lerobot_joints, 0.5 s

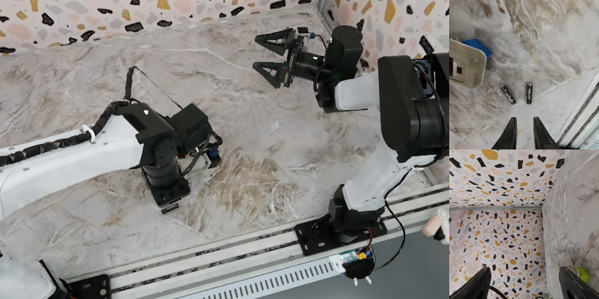R joints -9 94 36 54 -62 88, 387 -216 193, 60 80 -1, -2 -1 -100, 74. L joints -61 97 70 -63 -2 16, 151 47 81, 5 3 -100, -97 -22 -5, 20. Camera -126 -4 698, 49 -12 -86, -25 -97 0
{"right_j1.pos": -9.3, "right_j2.pos": 93.5, "right_j3.pos": 35.9, "right_j4.pos": 54.1, "right_j5.pos": -62.4, "right_j6.pos": 87.8, "right_grip.pos": 79, "left_j1.pos": -61.0, "left_j2.pos": 97.2, "left_j3.pos": 70.5, "left_j4.pos": -63.4, "left_j5.pos": -2.2, "left_j6.pos": 16.2, "left_grip.pos": 21}

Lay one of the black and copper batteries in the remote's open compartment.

{"right_j1.pos": -9.3, "right_j2.pos": 93.5, "right_j3.pos": 35.9, "right_j4.pos": 54.1, "right_j5.pos": -62.4, "right_j6.pos": 87.8, "right_grip.pos": 79, "left_j1.pos": -60.3, "left_j2.pos": 98.3, "left_j3.pos": 67.2, "left_j4.pos": -59.0, "left_j5.pos": 0.4, "left_j6.pos": 18.5, "left_grip.pos": 20}
